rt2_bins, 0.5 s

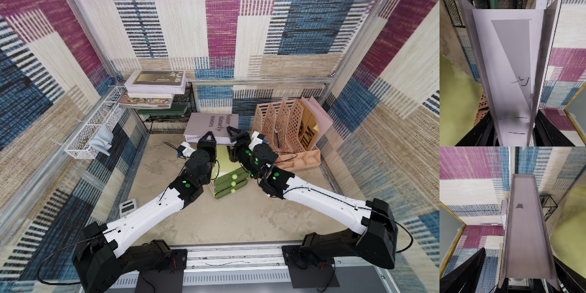R 368 13 359, 88 48 1, 1 1 -100, 84. L 377 89 342, 99 -14 -2, 3 1 100, 46. Camera -43 58 805, 63 -1 -78, -3 -100 -1

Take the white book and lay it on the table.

0 117 122 128 128 128 127 0 128 149 126 128 130 127 157
